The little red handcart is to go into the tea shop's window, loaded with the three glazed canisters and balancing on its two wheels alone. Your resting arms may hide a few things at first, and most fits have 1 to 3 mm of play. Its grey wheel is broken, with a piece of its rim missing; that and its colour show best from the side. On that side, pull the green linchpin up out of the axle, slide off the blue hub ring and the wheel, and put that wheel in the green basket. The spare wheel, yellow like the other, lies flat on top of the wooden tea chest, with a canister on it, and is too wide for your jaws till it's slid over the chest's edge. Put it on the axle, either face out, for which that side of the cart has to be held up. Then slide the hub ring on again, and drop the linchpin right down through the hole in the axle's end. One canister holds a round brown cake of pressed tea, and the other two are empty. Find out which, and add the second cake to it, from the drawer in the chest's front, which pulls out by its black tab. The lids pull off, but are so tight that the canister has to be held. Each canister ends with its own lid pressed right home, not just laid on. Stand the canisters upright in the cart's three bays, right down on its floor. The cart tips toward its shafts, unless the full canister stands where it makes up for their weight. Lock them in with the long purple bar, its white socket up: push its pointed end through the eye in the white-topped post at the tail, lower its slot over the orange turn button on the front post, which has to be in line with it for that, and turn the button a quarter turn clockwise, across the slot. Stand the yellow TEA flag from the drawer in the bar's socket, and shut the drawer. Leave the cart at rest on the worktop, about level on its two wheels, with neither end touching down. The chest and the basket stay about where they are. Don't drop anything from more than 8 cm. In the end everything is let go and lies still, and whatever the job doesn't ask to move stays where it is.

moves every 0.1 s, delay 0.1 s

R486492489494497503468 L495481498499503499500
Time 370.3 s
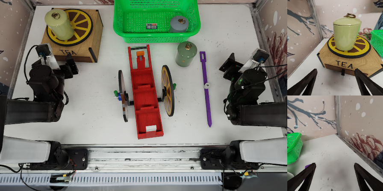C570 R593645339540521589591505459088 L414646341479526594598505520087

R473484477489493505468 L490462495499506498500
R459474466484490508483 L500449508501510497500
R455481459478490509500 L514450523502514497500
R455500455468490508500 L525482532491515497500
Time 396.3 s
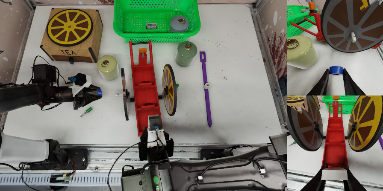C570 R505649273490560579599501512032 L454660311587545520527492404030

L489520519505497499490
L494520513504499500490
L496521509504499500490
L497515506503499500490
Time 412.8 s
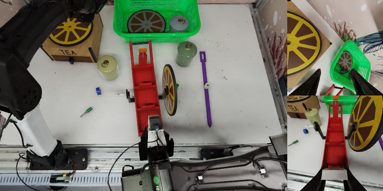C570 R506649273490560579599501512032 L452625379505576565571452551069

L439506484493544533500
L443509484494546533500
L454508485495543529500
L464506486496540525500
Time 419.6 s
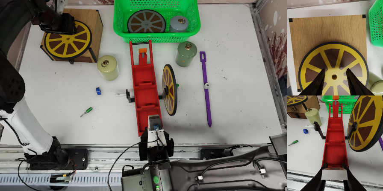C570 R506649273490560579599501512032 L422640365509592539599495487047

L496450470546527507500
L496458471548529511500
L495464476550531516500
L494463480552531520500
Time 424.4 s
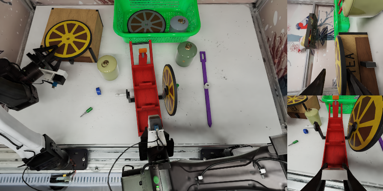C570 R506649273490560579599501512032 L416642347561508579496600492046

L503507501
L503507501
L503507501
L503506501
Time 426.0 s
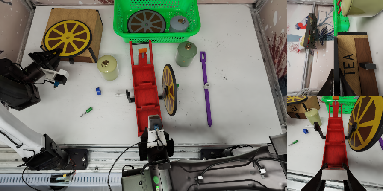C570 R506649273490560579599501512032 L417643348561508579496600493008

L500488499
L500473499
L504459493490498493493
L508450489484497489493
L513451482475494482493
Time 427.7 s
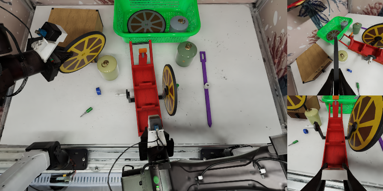C570 R506649273490560579599501512032 L444612323550561561568516428008

L519502470460459495494
L518504473461458497494
L518505472461458497494
L513507471465456502494
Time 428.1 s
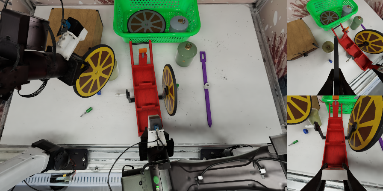C570 R506649273490560579599501512032 L456613312536583543586488451008

L510508470468456507494
L502513473475459514494
L495517478480462519494
L492521488488471517494
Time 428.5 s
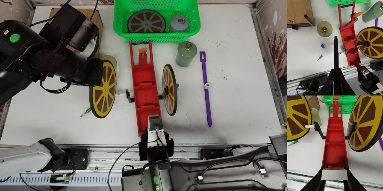C570 R506649273490560579599501512032 L464617303516597521598486489008

L494522497494479513493
L498522506499487507493
L502524510502492504493
L505526512503496502493
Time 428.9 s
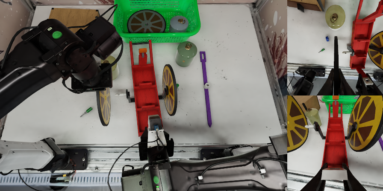C570 R506649273490560579599501512032 L464624301499599512600500510008

L509525515504498500493
L507515513504500499493
L505507510504500499493
L502501507504500500493
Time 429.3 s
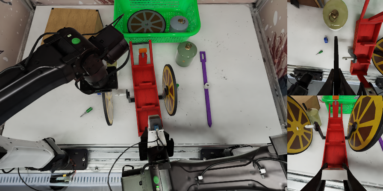C570 R506649273490560579599501512032 L466632303498599511599501512008

L500500505503500500493
L499500504
L498500503
L498500502
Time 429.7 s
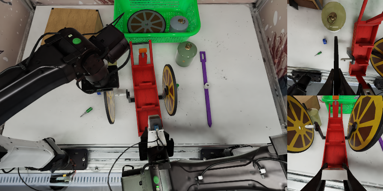C570 R506649273490560579599501512032 L467632304499599513599500513008

L498500501
L498499501
hold
hold
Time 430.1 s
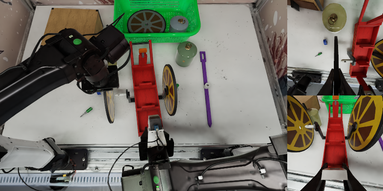C570 R506649273490560579599501512032 L467632304498599514599501513008

hold
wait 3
L500498499
hold
hold
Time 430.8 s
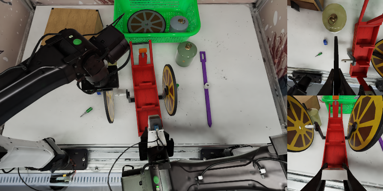C570 R506649273490560579599501512032 L467632304498599514599501512008

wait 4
L503500501
L506499502500500501493
L508499503500499502493
L511498504
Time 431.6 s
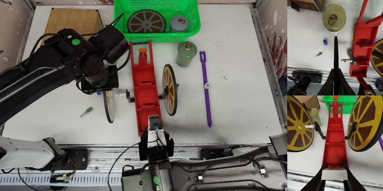C570 R506649273490560579599501512032 L467632304498599515599500512008

L511498505
L508499504500497502493
L504500503500497502493
L503500503500498502493
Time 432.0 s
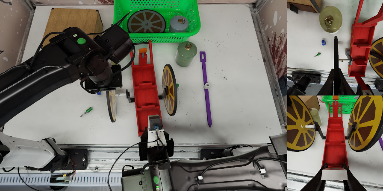C570 R506649273490560579599501512032 L469631305497599515599501511008

L503501503
L503501503
L503501503
L502500502
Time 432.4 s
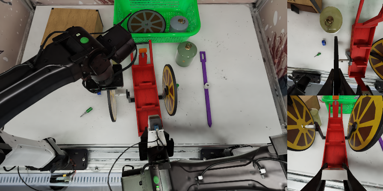C570 R506649273490560579599501512032 L470631305496599515599502512008

hold
hold
hold
hold
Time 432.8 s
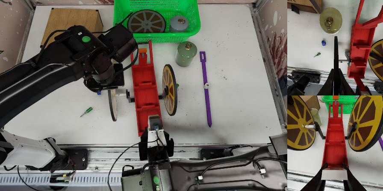C570 R506649273490560579599501512032 L470631306496599515599502513008

L504501500
L508501501
L512500501
L513500502
L515500502
L516500502
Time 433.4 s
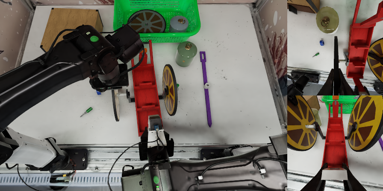C570 R506649273490560579599501512032 L473632306494599515599504512008

L517499502
L512499501
L510499501
L510500501
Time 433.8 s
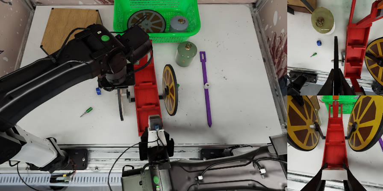C570 R506649273490560579599501511032 L477632306494599515599504512008

L511500502
L512500502
L512500501
L509499501
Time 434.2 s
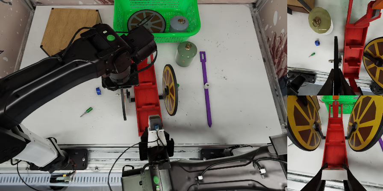C570 R506649273490560579599501512032 L480632307494599515599504512008

L506499501
L503499501
L502499501
L502499501
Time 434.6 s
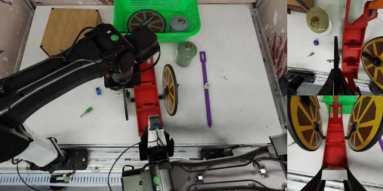C570 R506649273490561579599501512032 L482632307494599515599504513008

L502499501
L502499501
L502499501
hold
L502499500499499499528
L502499499499500499528
L501500499499500499522
L498504498
L497504498
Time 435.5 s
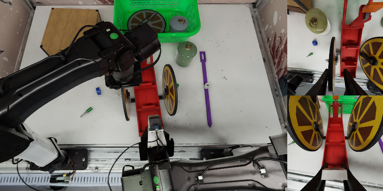C570 R506649273490561579599500512032 L483631307496599516599502513034

L497504497
L497504498
L497488495
L498470493
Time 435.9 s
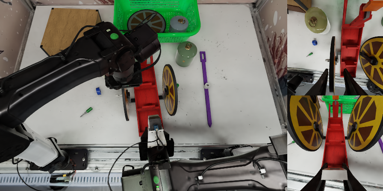C570 R506649273490561579599500512032 L483631307496599515599502513034

L496455492501501500500
L494448492502502500500
L469467496505513501516
L447483502509524501516
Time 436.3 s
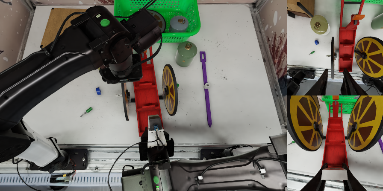C570 R506649273490561579599500512032 L484621307499599517599499512034

L436503507516534498509
L442507515522540491500
L465518519528544484500
L483527522531546480500
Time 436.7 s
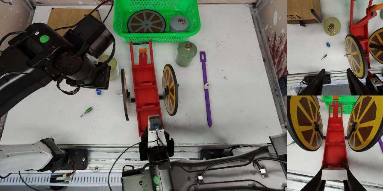C570 R506649273490561579599500512032 L460624305506597524599497488050

L495532524533547478500
L500529526536548476500
L503524528539549474500
L503521527541550473500
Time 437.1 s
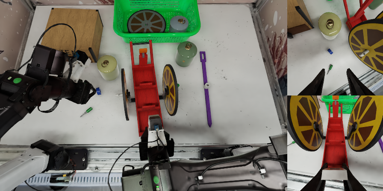C570 R506649273490561579599500512032 L448643306534588533588483455050

L503518524543551474500
L501517521545551474500
L501512518544547476500
L500508515544541478500
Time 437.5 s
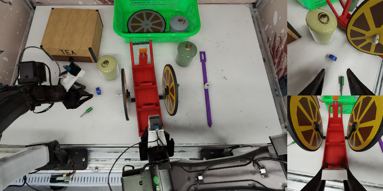C570 R506649273490561579599500512032 L443659310568567530560473424050

L503493513538529484500
L504481513532518490500
L505477508523511494500
L505481505514506495500
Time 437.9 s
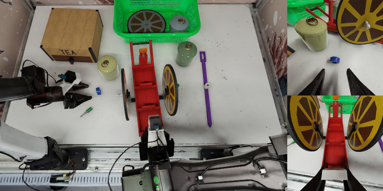C570 R506649273490561579599500512032 L443664313583550525536486408050

L503484505510504495500
L502486505507502496500
L501488505505501496500
L501492503503500498500
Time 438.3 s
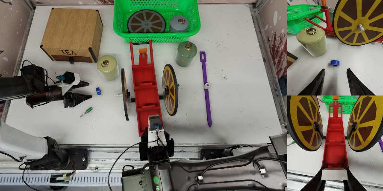C570 R506649273490561579599500512032 L444661314586545525530495405050

L500495501
L500498501
hold
hold
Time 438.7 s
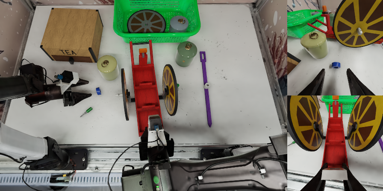C570 R506649273490561579599501512032 L444659315587543526530498405050

L499502500
L499502499
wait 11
L502513500499502500500
L504521501499504500500
L505524501499504500500
L507520503502505501500
